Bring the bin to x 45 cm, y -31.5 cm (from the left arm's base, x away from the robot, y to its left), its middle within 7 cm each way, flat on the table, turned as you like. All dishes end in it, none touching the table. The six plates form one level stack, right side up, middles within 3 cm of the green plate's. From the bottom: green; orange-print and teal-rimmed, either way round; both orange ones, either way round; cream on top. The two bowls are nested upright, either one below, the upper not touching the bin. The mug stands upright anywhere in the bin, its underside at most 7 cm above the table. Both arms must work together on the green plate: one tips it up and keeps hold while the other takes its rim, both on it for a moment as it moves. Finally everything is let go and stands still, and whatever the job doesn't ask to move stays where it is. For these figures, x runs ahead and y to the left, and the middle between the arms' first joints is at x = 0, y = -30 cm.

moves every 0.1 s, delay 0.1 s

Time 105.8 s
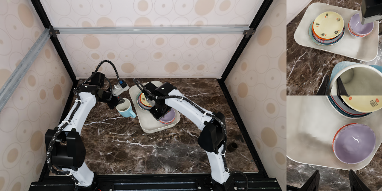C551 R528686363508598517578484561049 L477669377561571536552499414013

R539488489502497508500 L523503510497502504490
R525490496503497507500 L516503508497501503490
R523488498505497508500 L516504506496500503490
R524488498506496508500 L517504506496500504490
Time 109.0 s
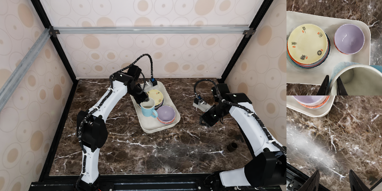C551 R582678350483597518577502564049 L510673381554582518539494408013

hold
R500500502
R500499502
hold
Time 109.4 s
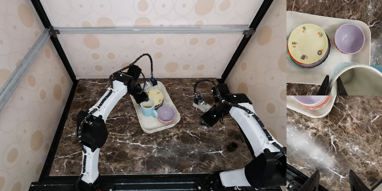C551 R582678350483597518577502564049 L510673381554582518539495408013

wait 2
L500515500
L501530501
L501529500
L501532500
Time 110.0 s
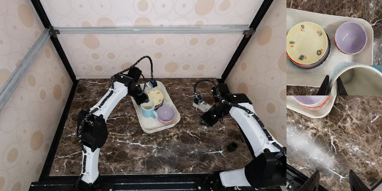C551 R582678350483597518577501564049 L510678381554583517539493408013

L503530504504500498490
L503527504504500498490
L503530502503500499490
L504530505504500498490
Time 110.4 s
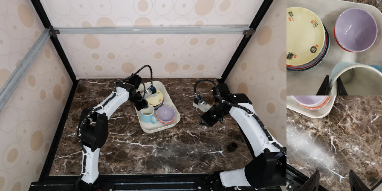C551 R582678350483597518577501564049 L509690381553584516540492409013

L504529504504500498490
L502527502
L502521502
L503518503
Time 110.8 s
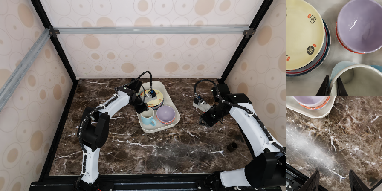C551 R582678350483597518577501564049 L510697381553583517540494408013

L502514501
L501511499
R493502508500499500460 L500509498500501500518
R486504516501497501460 L500508497500501500518
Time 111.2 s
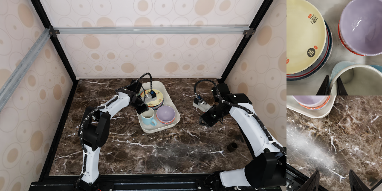C551 R582678350483597518577501564049 L510699382554582519540495408013

R478507526502495502470 L500508497500501500515
R471510533502494503491 L499509495
R477508526502496503500 L498510493
R475506528503496504500 L498496493
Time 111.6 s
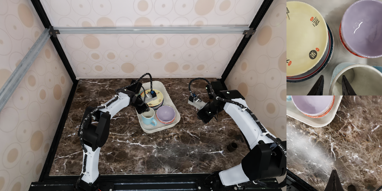C551 R577680357481596518573502569000 L511700383555581520540496408030

R473506529504496504500 L499478495
R476505526503496504500 L498476497
R474508528503496504500 L498462499
R473508529503496504500 L498452499
